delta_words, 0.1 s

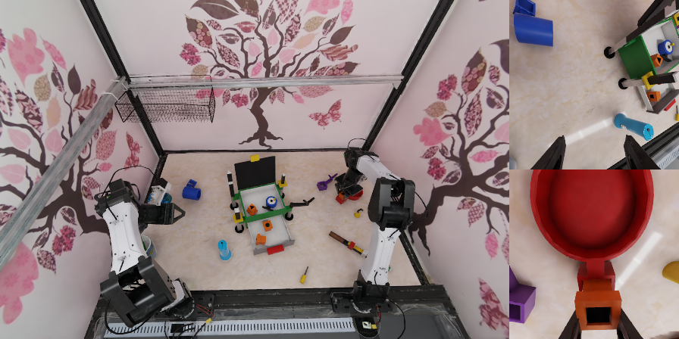R 395 832 544, 0 100 -1, 51 0 -86, 33. L -286 683 369, 45 79 41, 89 -40 -22, 54. Camera 888, -1 77 64, 100 1 0

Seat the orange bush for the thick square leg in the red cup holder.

R left 4 up 5 away 4 tipaway 2 close 33 L right 0 tipaway 0
